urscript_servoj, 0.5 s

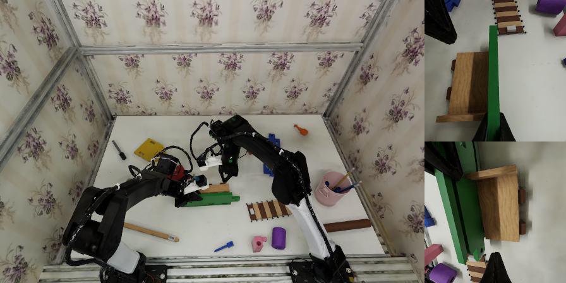R joints 37 139 133 -93 -17 -50, 311 -1 96, -29 14 -95, 96 -4 -29, 0. L joints -18 88 44 -23 44 60, 251 98 71, 4 -74 -67, -100 -4 -1, 11. Camera -149 59 875, 64 -2 -77, -2 -100 0
servoj([0.6394, 2.4322, 2.3228, -1.6256, -0.3014, -0.8810]) # right
rq_move(255) # right
servoj([-0.3213, 1.5401, 0.7656, -0.4045, 0.7629, 1.0481]) # left
rq_move(226) # left

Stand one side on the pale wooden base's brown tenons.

servoj([0.6400, 2.4410, 2.3410, -1.6488, -0.3017, -0.8841]) # right
rq_move(254) # right
servoj([-0.3111, 1.5430, 0.7702, -0.4100, 0.7619, 1.0544]) # left
rq_move(255) # left
